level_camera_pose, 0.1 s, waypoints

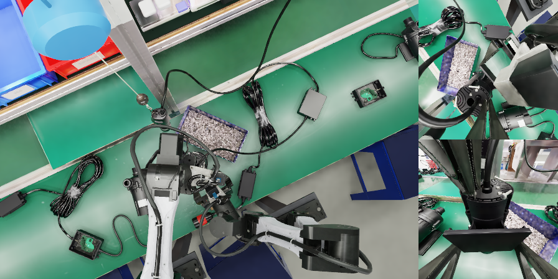R -14 973 -22, -50 29 81, 85 -1 53, 80. L -42 888 -10, 31 95 2, -11 6 -99, 2. Camera 1087, 0 100 10, 100 0 0
R496743245450529581585499553080 L489722247531595502489506401002

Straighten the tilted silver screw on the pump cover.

R496743244450530581585498553075 L489722247530595502489506401000
